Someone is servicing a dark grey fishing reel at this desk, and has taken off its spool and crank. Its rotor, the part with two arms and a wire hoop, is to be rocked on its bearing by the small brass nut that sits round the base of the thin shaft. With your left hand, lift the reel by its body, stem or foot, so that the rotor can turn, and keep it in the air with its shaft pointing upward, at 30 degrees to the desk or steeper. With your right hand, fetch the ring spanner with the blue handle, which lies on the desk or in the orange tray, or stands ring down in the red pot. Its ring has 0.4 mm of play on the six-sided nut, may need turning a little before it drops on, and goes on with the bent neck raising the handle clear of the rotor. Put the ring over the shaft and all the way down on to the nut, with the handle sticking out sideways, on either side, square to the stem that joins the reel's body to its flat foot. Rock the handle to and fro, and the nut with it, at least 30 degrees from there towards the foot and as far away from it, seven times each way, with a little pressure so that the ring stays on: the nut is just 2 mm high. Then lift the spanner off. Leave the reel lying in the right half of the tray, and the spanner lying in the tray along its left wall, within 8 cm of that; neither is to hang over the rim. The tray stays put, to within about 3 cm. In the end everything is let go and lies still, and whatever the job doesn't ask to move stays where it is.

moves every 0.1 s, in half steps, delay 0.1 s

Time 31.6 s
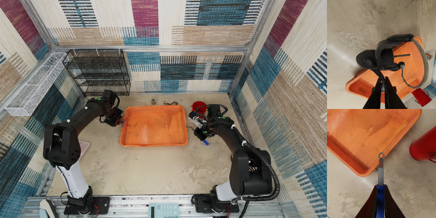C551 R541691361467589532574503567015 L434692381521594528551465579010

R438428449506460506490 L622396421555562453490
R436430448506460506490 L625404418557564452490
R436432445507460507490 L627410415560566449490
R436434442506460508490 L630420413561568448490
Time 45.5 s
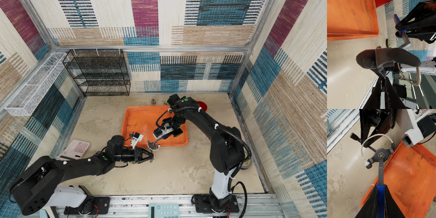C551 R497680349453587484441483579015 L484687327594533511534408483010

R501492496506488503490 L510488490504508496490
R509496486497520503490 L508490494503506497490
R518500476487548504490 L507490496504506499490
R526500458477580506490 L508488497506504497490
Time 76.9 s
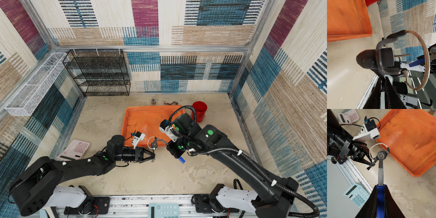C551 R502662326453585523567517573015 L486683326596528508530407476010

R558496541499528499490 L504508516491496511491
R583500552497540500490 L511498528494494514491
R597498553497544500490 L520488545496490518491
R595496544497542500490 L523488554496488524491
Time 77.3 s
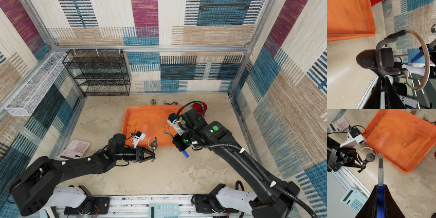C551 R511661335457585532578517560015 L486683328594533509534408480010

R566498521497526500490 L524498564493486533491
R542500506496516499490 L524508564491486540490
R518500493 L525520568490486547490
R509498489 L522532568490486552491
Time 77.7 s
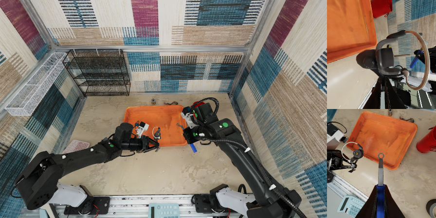C551 R522661342464585539587517546015 L491679338590541516544412483010

R504498487 L520548571490488558491
R504498487 L517562568490488561491
R504500487 L513578566490490564491
R504500487 L510586564491492565491
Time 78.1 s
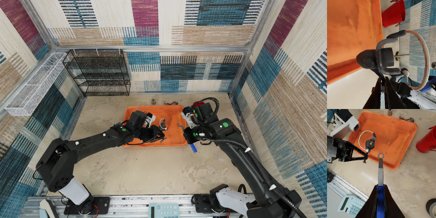C551 R522661342464585538588517545015 L497681352577560521563423489010

R504500487 L506594557491496562491
R504500487 L503596551491498559491
R504500487 L496594535493500552491
R504500490 L491590525491502548491
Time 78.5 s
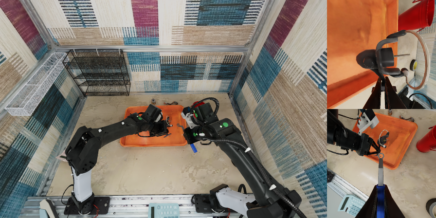C551 R522661342464585538588517545015 L503693366556580522582444493010

R503498492 L489580511491502540491
R501500496 L490572504491502534491
L489562497490502527490
L490554490490504521491
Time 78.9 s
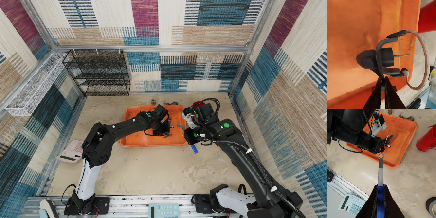C551 R523661341464585538588517545015 L504704370544588520590456494010

L492544489491504517490
L490538487493502516491
L493530490493502513491
L493526490493502513491
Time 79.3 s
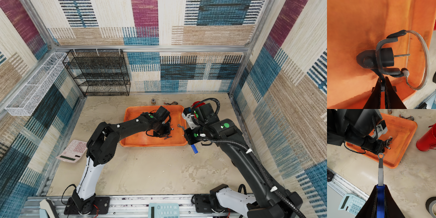C551 R523661341464585538588517545015 L503710370540590518592460495010

L494522489494502511490
L492520489494502511491
L493520487494502511491
L493520487494502511491
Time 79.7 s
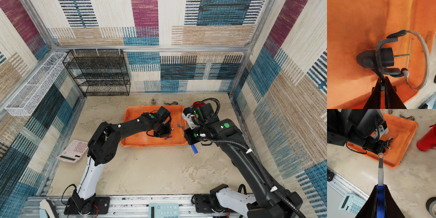C551 R523661341464585538588517545015 L504710370540590518592461495010

L492518489494502511491
L490518487493502510491
L490516487493502510491
L490516487493502510491
L490518487493502510491
L492518489493502510491
L492516489494502508490
L492516489494502508491
L490516487493502510491
L490516487493502510491
L492516489496502510491
L492516489496502510518
L492516489494502508518
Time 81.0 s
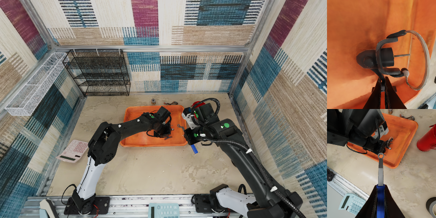C551 R523661341464585537587517545015 L504711370539590517592461495010

L492516489494502508515
L489518486493502510500
L489518486493502510500
L490518484491502511500
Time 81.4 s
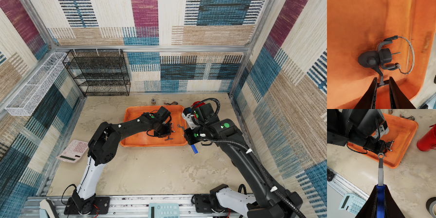C551 R523661341464585537587517545015 L504710371540590518592460494027

L487514484493502510500
L484512482493502510500
L476500476493500510500
L469484474494500508500
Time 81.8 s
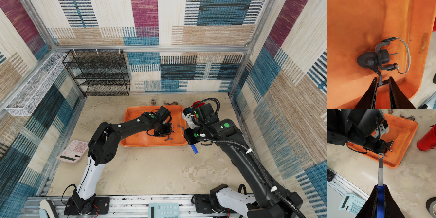C551 R523661341464585537587517545015 L504710371540590519591460494027

R489500506 L456454479499496504500
R479498513499504501490 L445424487503494500500
R453496530497508500490 L421406503508486497500
R429494548496514499490 L397406518508478497500
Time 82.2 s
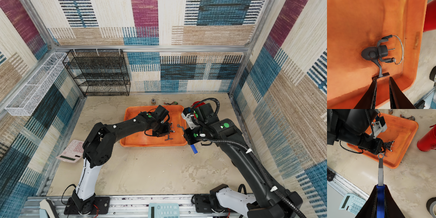C551 R523660341464585537587517545015 L502705369541589520591459493027

R398500568496522499490 L357438518503468500500
R380504580499530499490 L333466514500460503500
R370514587500536500490 L313496497494456506500
R367522590501538501490 L308506491493452507500
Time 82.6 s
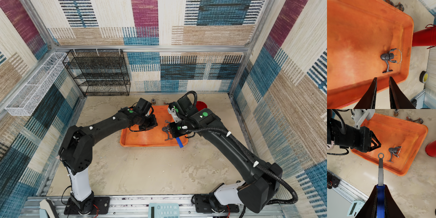C551 R507660347466587535589518543015 L485690374543584532589454502027

R371538592504540501490 L308506488494450506500
R374550589506540503490 L309504487493450504500
R377566583506538503490 L311506485494450503500
R378574582507536504490 L309508484493452504500
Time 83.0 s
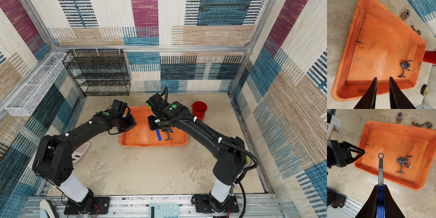C551 R483667361472588538594518529015 L450689375531584543584454528027

R381584579508534506490 L315512478492454503500
R384592576510532504490 L319512477490454501500
R388600572511532506490 L346514473490464501500
R390606570511530506490 L371514470489470500500
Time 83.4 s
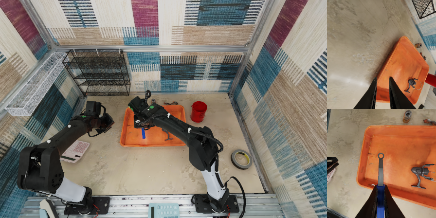C551 R464680371476587542597519517015 L418689376516584552573454551027

R404606562510528504490 L422516470489484500500
R416604555510526504490 L458516472489492497500
R441596542507522501490 L489516472489500497500
R458590531504518499490 L500516472489502497500
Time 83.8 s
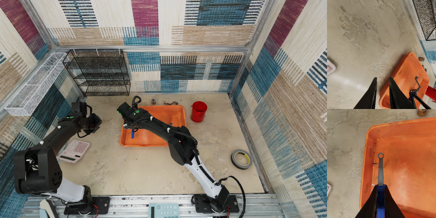C551 R449696380478586547597521508015 L403689376510584554566454559027

R476576521504514496490 L500516472487502499500
R487568513503510494490 L501516473487502499500
R496556507501508493490 L501516473487500499500
R494548506503506494490 L501516473487500499500
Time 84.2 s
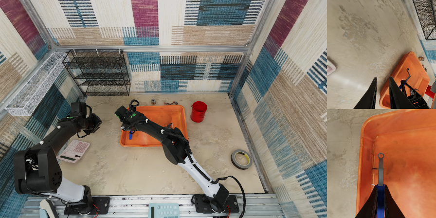C551 R445706383480586547598521504015 L403689376510584554567454559027

R494540506503506494490 L500516472489500497500
R499536504503506494490 L500514472489500497500
R499534504503506494490 L501516473487500499500
R501532501503506494490 L500514475487500499500
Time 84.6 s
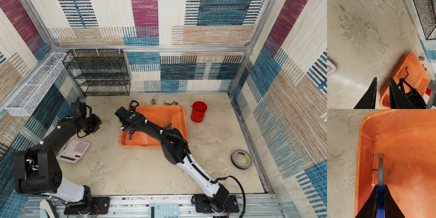C551 R444707384480586548598521504015 L403689376511584554567454559027

R501532501503506494490 L500514475487500499500
R501532501503506494490 L500514475487500499500
R500532500501506493490 L500514475487500499500
R500534500501506493490 L500514475487500499500
R500530500500504494490 L500512475490500499500
R501524496500504494490 L500510480492500500500
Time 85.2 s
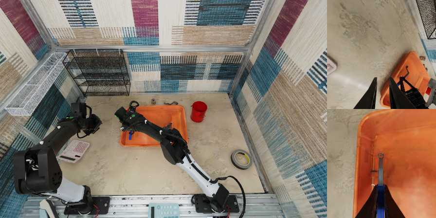C551 R444709385481585548598520503015 L403689375511585552566455560027

R501520496 L500506486
R501518496 L501506487
R501518496 L501506490
R501518496 L501504490
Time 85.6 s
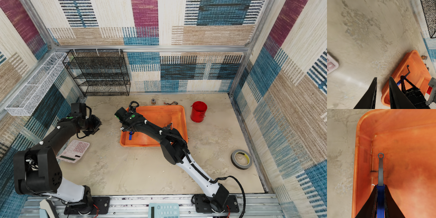C551 R444709385481586548598520502015 L403690374511586550566456560027

R501518496 L500504492
R501518496 L500504492
R501520496 L500504492
R500518494 L500504492
R500516494 L500504492
R500510497 L500504492
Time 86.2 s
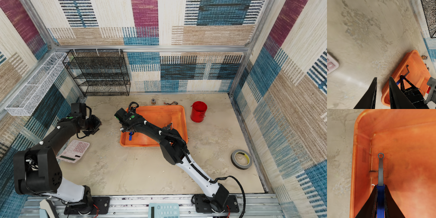C551 R444710385483586549598519501015 L403690374511586550566456560027

R501508499 L500504492
R501508499 L500504492
R501508499 L500504494
R501508499 L501504496
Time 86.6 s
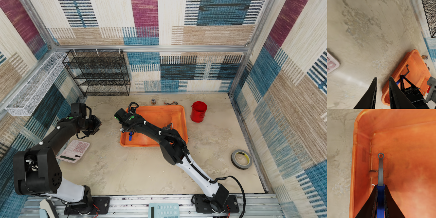C551 R444710384483586549598519501015 L403690373511586550567456561027

R501508499 L500504497
R501508499
R500506497
hold
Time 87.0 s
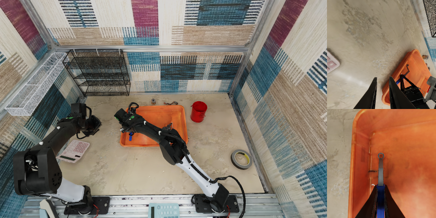C551 R444711384483586549598518501015 L404690373511586550566457561027

hold
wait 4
R500502500500500500522
R501502501500500500522
R501500501500500500518
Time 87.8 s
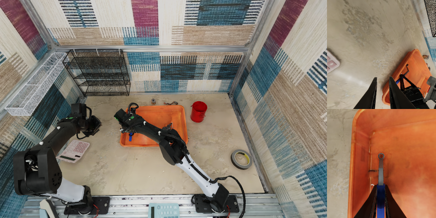C551 R444711384484586549598518501026 L404691373511586549566457561027

hold
hold
hold
R501498499
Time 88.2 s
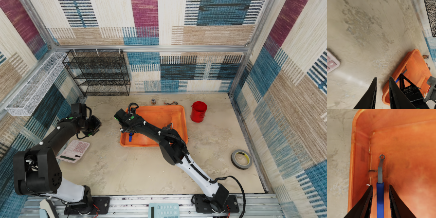C551 R444711384484586549598518501035 L404691373511586549566457561027

R503494497
R504486490
R506476486500498500500
R509458477
R507430473504496504500
R513402467504496507500
R518384468507496510500
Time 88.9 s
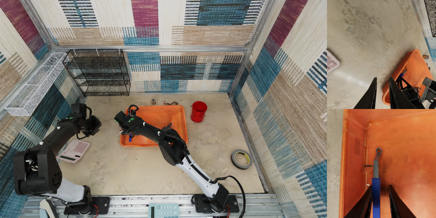C551 R446713380486587547599514502035 L404691373511586549566457561027

R537384475507500510500
R557394480506504508500
R586412487503508506500
R609426496501514501500
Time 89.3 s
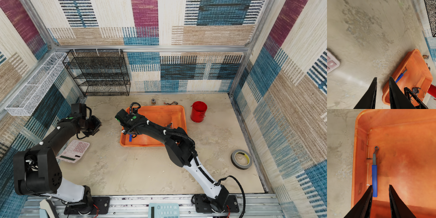C551 R452701375485587547599515503035 L404691373511586549566457561027

R627434503500518500500
R633434509501520501500
R624438506501518501500
R610444500501516501500
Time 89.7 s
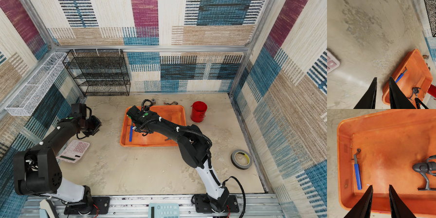C551 R471695374492589546599512494035 L404691373511586549566457561027

R583452499501512501500
R566462496500508500500
R544472493
R534476492
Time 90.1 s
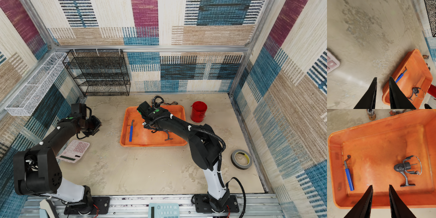C551 R483690375495589546598512487035 L404691373511586549566457561027

R524478490
R520476492
R516474493
R516474493
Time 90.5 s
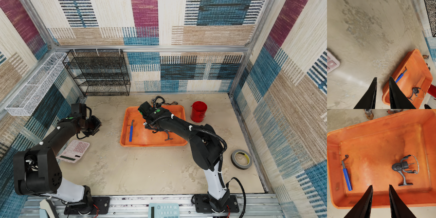C551 R484691375496589546598511487035 L404691373511586549566457561027

R513476496
R511484497
R511488497
R510488499
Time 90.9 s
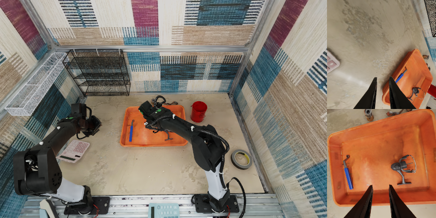C551 R485689374496589546598512487035 L404691373511586549566457561027

R506492497
R503496497
R503498497
R501496499
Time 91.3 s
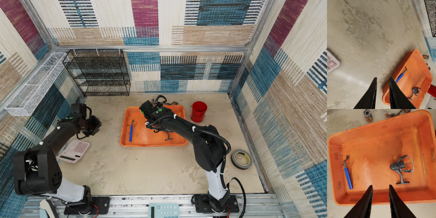C551 R486688374496589546598512486035 L404691373511586549566457561027

R501496499
R501496499
R501496499
R501496499
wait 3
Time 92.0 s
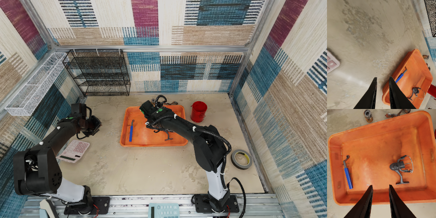C551 R486688374496588547598512487035 L404691373511586549566457561027

hold
hold
hold
hold
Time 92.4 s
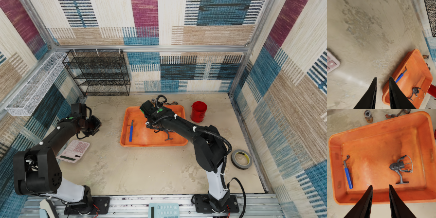C551 R486687374496588547598512487035 L404691373511586549566457561027

hold
hold
hold
hold
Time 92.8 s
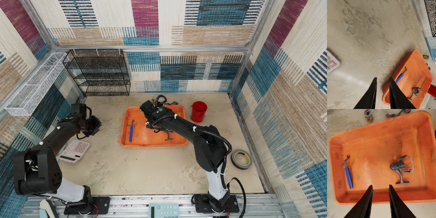C551 R486687374495589546598512487035 L404691373511586549566457561027

hold
hold
hold
hold
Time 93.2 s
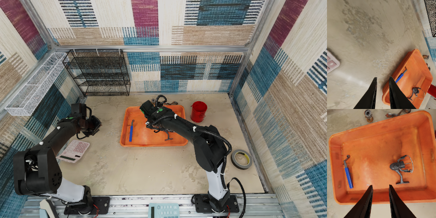C551 R486687374495589546598512487035 L404691373511586549566457561027

done
